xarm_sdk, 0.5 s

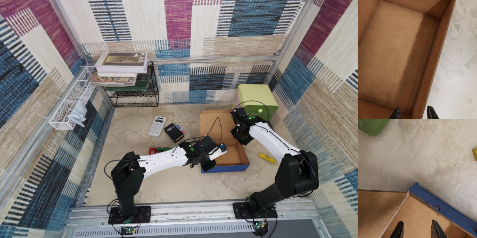R 334 -298 136, 28 -26 -92, -83 -55 -10, 32. L 205 -115 125, 14 -54 -83, -94 -33 6, 27. Camera -109 46 883, 63 0 -78, -3 -100 -3
right.set_servo_cartesian([334.3, -297.6, 135.9, -173.8, -21.7, -58.6])
right.set_gripper_position(287)
left.set_servo_cartesian([205.3, -115.0, 125.1, 176.1, -33.5, -68.5])
left.set_gripper_position(249)

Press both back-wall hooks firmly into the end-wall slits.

right.set_servo_cartesian([314.9, -297.8, 129.5, -176.9, -24.7, -89.4])
right.set_gripper_position(292)
left.set_servo_cartesian([191.8, -132.5, 134.4, 180.3, -45.8, -89.6])
left.set_gripper_position(252)
